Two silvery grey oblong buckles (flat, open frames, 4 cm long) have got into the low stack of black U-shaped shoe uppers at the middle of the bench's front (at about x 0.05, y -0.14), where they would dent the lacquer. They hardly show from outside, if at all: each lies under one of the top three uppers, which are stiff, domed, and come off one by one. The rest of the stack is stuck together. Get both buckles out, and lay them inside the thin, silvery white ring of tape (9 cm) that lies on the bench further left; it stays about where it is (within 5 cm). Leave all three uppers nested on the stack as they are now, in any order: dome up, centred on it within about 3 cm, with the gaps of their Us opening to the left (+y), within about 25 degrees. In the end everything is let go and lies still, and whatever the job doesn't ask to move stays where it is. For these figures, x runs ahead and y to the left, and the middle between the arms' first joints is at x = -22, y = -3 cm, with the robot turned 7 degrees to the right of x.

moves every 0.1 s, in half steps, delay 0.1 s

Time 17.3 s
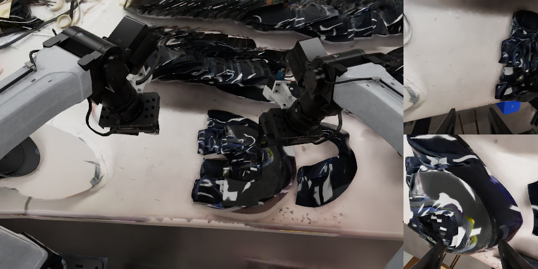C566 R540659314470595490593531519066 L476646316520598499598480491040

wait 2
R500506498494500502500
R500512496488500503500
R500516496484498503500
R497524490478498504500
R499528484476498504500
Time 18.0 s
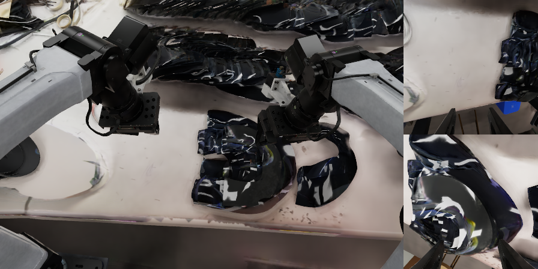C566 R540660316470595489593532519066 L476646316520598499598480491040

R503524482476498504500
R505522482482498503500
R505522484486500503500
R505518484490500503500
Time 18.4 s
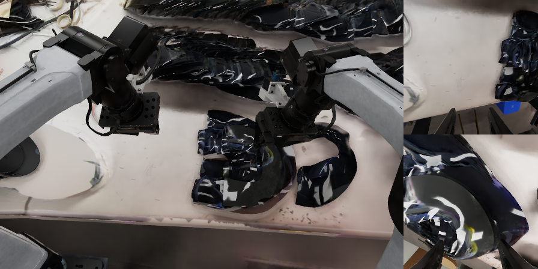C566 R540662315470594482593533518066 L476646316520598499598480491040

R503522484490500503500
R505524484490500503500
R505526484490500503500
R505528484490500503500
R505528484490500503500
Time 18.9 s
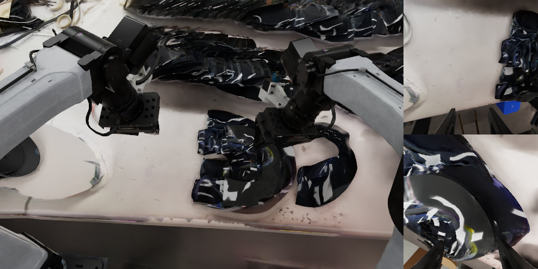C566 R539663315469594482593534518066 L476646316520598499598480491040

R505530484490500503500
R505528484490500503500
R505524484490500503500
R505522486490500503500
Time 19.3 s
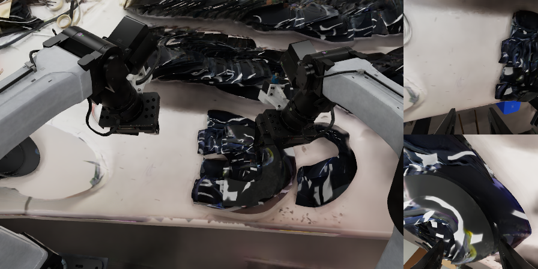C566 R539664314469593482592534517066 L476646316520598499598480491040

R505520486490500503500
R505520486490500503500
R505520486490500503500
R505518486492500503500
R503510490
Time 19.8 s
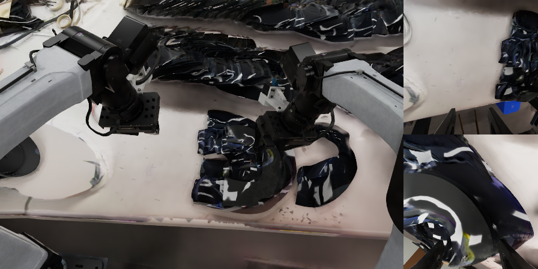C566 R540666313468593480592535516066 L476646316520598499598480491040

R500502496
R502500496
R502502496
R502500496
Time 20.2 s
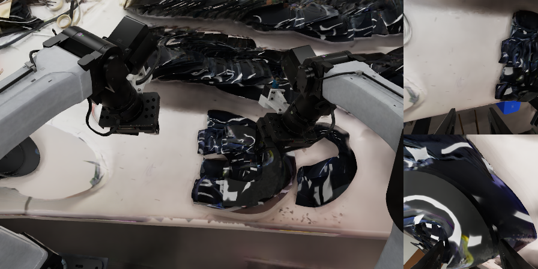C566 R540667313467592479592536516066 L476646316520598499598480491040

R502500496
R502500496
R502500496
R502500496
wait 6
R500500500
hold
hold
hold
R496498498500500500495
R490496499500500500495
R492496499500500500494
R496498500500502498494
R498498502502500498494
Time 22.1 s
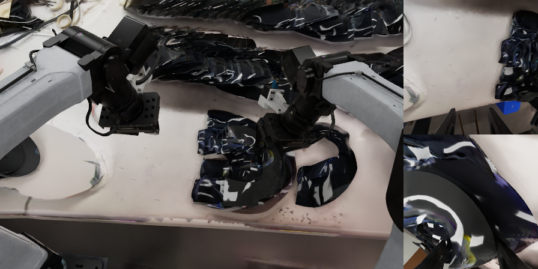C566 R539666313466592478591538516060 L476646316520598499598480491040

R498498502502500498494
R500498502502500498494
R500498502502500498494
R502500502502500496494
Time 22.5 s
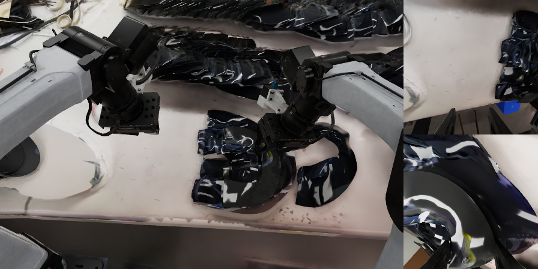C566 R539666313465591478591538515052 L476646316520598499598480491040

R502500502502500496494
R502500502502500496494
R502500504502500496495
R504490504502500496495
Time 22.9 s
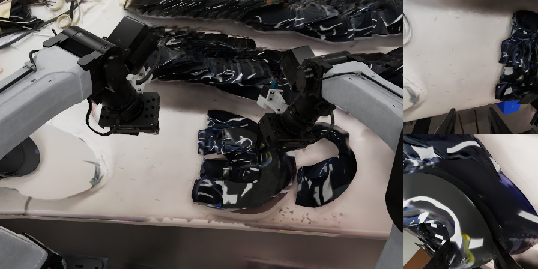C566 R539666313465591478591539515050 L476646316520598499598480491040

R504480504502500496507
R508454503
R510430503
R535430505504502500500
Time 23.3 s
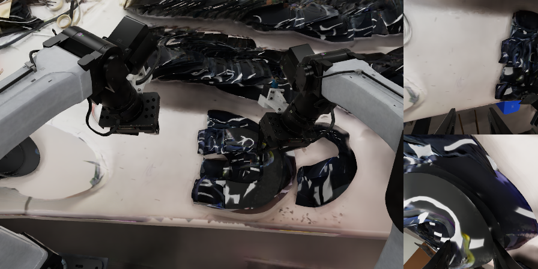C566 R540664312469592477592535515050 L476646316520598499598480491040

R557438511508502501500
R577454512510500503500
R588464517512500503500
R584470517514498503500
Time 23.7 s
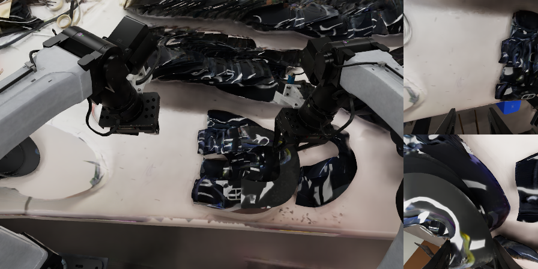C566 R549659311471592475594533513050 L476646316520598499598480491040

R582472517516496505500
R553472516514494505500
R549474514514494505500
R543476515514494505500
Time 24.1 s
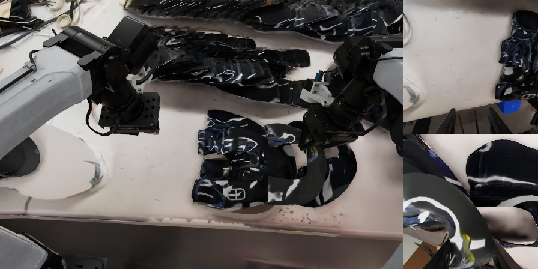C566 R562659312472593476594532513050 L476646316520598499598480491040

R545476516514496505500
R536476519514498505500
R530476520514498505500
R522476520514498505500
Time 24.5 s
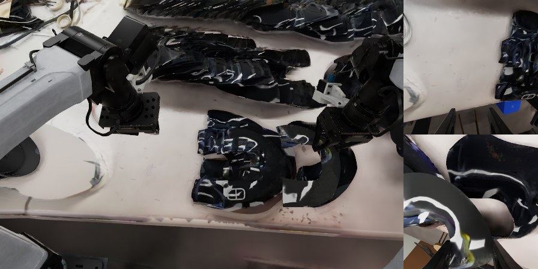C566 R569659312473593476594531514050 L476646316520598499598480491040

R524476520514498505500
R524478520512500505500
R522478520512500505500
R520480520512500503500
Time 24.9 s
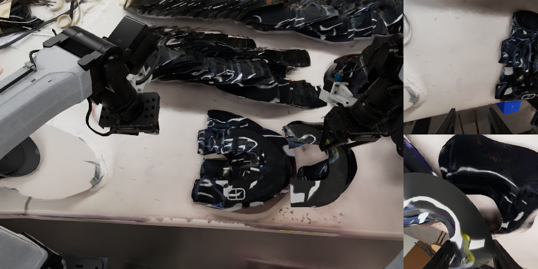C566 R572658312473593476594531515050 L476646316520598499598480491040

R518482521512500503500
R518484519510500503500
R514484519510500505500
R508486519510500505500
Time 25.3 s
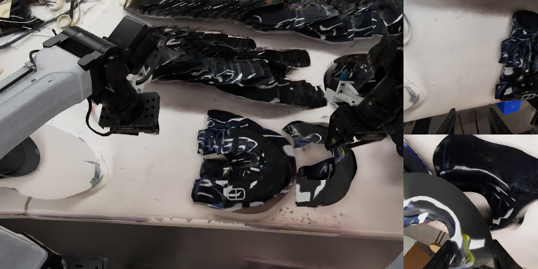C566 R575658312473594477594531516050 L476646316520598499598480491040

R503486518510500505500
R501488518510502505500
R499488518508502505500
R499488518508502505500
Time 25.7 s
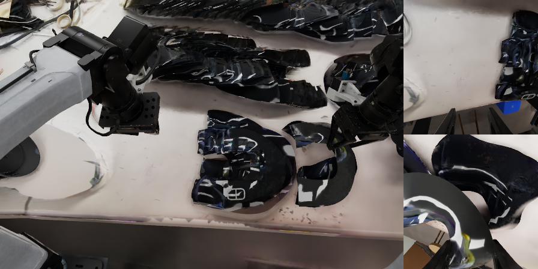C566 R576657312473594477594531517050 L476646316520598499598480491040

R499488518508502505500
R497492512506502505500
R497496506504502504500
R496496504
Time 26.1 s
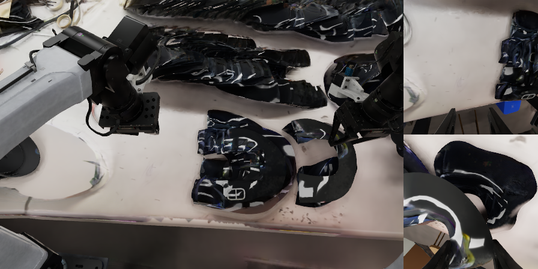C566 R576656314472594480593531517050 L476646316520598499598480491040

R496498504
R498498504
R500498504
hold
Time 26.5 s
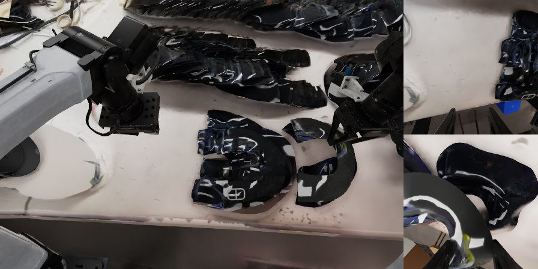C566 R576656314471594480593532517050 L476646316520598499598480491040

hold
hold
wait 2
R512498521502496500500 L521502488500504500500
R524498542502492498500 L544506474502508502500
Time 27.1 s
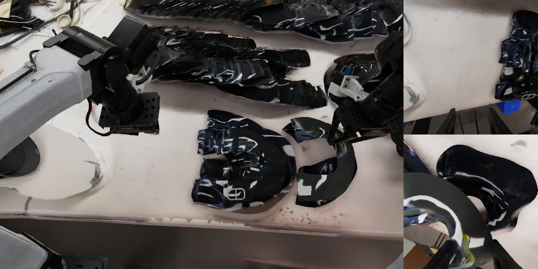C566 R576656315471594481593532517050 L476646316520598499598480491040

R528506546502480498500 L556508467506522503500
R525530530498468496500 L554510472511532507500
R516550501492462495500 L544514478515536509500
R511554489491460493500 L543516482517542511500
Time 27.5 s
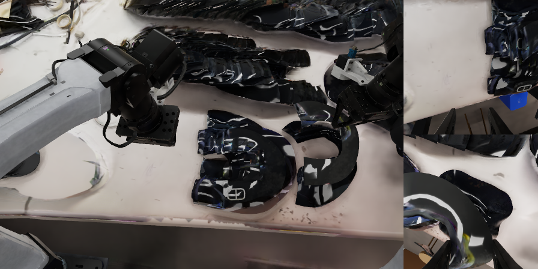C566 R579655323473595486592530527050 L485646310519598499596481477040

R507554489493466493500 L545518482517546513500
R507558491496472494500 L545520482517548513500
R503558490494480495500 L545522484517548513500
R501554490492484497500 L547520488517548513500
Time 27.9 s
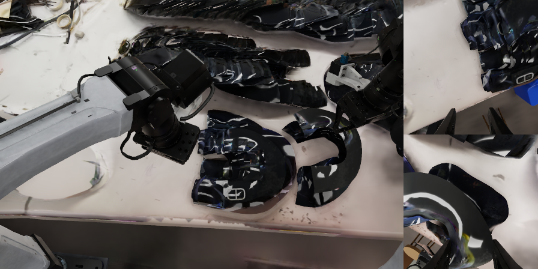C566 R581659323477596484588527539050 L492648305515599503588488454040

R499546492492490497500 L549516490519548512500
R497540492492492497500 L551514490519548510500
R497538490490494497500 L553512490521550510500
R497538488490494497500 L553512490521550510500
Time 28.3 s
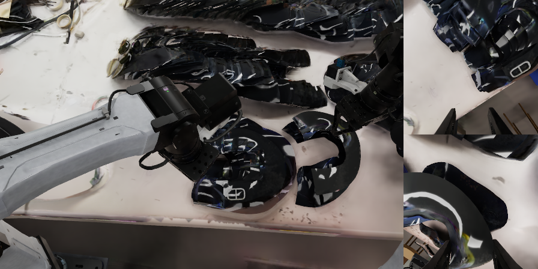C566 R581661323478596484587526541050 L499650300511599507574496432040

R497536488488494497500 L555512491521550510500
R497534486488494499500 L553514490519550510500
R497532486488494499500 L553514492521550510500
R497530486490494499500 L555516489521550510500
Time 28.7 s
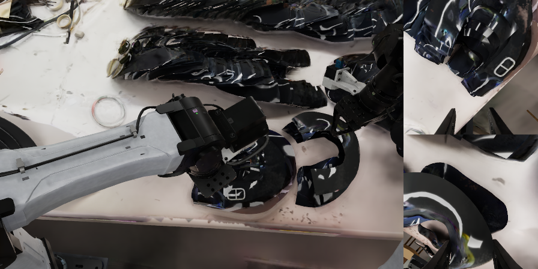C566 R581662324478596484587526542050 L507651295509599512553505416040

R497528486490494499500 L555516489521550510500
R497526488490496499500 L557518489521550510500
R499516492494498498500 L553522492519548510500
R502506496 L550524494519544510500
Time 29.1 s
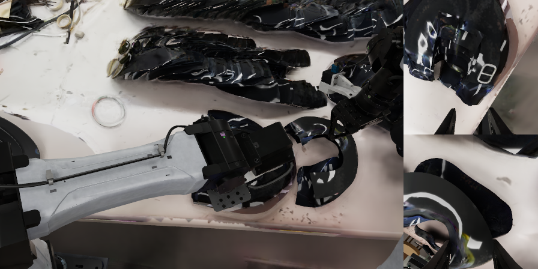C566 R581665322479596480586528542050 L514653291509598518530515406040

R502500498 L540524497515536509500
L530526504512526505500
L523526506510518503500
L519526509508512501500
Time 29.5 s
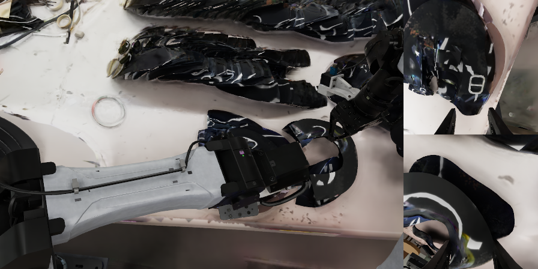C566 R581666322479596479586528542050 L519655289510597522512521403040

L512532505506510503500
L508540503504508506500
L506542502505508508500
L506542502502506506500
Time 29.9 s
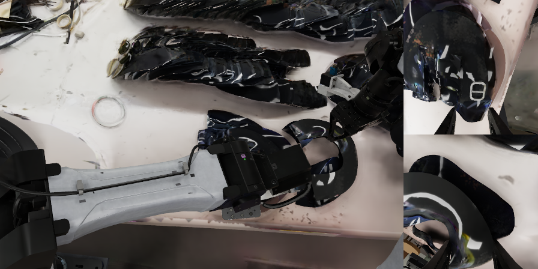C566 R581666322479596479586528542050 L521657289512596524508523403040

L504534502502506506500
L502528502502504506500
L502524504
L500524502
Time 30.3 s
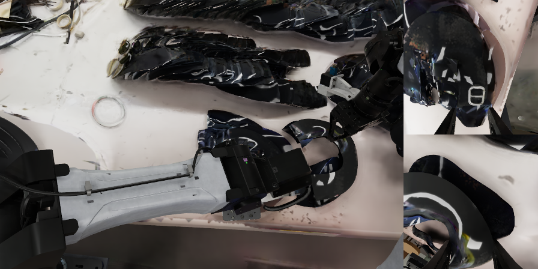C566 R581666322479596479586528542050 L521658289512596524505524403040

L500524502
L500524502
L498520502
L498512502
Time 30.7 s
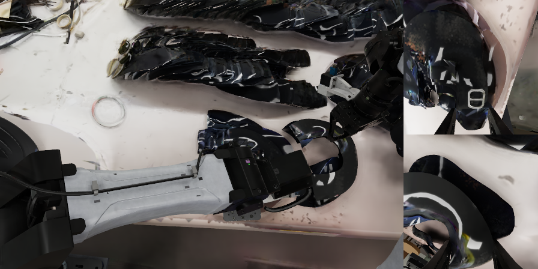C566 R581666322479596479586528542050 L522661289510596525504525403040

hold
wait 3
L500506498
L500512498498500502500
L500516498
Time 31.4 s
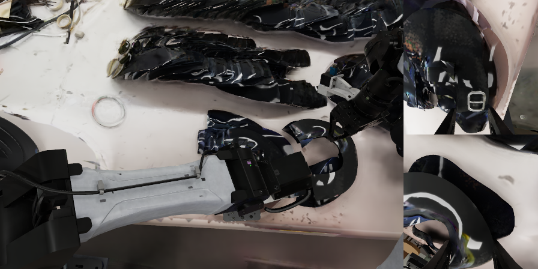C566 R581666322479596479586528542050 L522662290510596525504525403040

L502518498498500504500
L502518498498500504500
L502514498
L504508498498500502500
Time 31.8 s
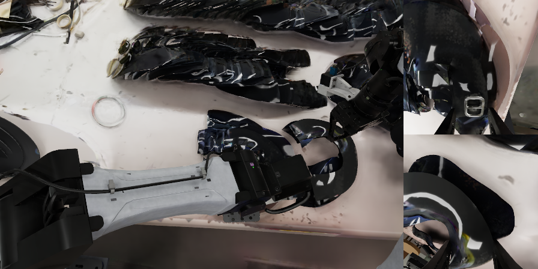C566 R581666322479596479586528542050 L521665290507597524503524403040

L504504500
L504502500
L504502500498500500500
L504502500
